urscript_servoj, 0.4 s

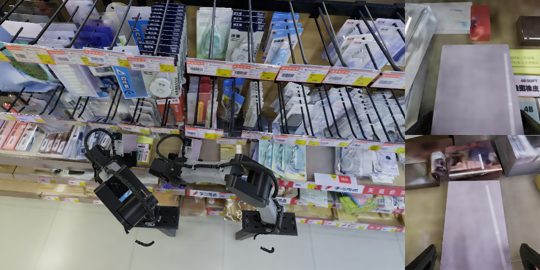R joints 73 115 77 -43 46 78, 232 106 58, 72 -11 -69, -16 -99 -1, 93. L joints 49 76 24 -3 32 38, 251 381 37, 72 2 -69, 2 -100 -1, 92. Camera -126 40 924, 48 1 -88, 5 -100 1
servoj([1.2707, 2.0134, 1.3412, -0.7481, 0.7988, 1.3699]) # right
rq_move(0) # right
servoj([0.8524, 1.3219, 0.4203, -0.0556, 0.5574, 0.6549]) # left
rq_move(2) # left

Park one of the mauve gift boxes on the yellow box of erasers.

servoj([0.8433, 1.3072, 0.4272, -0.0726, 0.5719, 0.6428]) # left
rq_move(0) # left
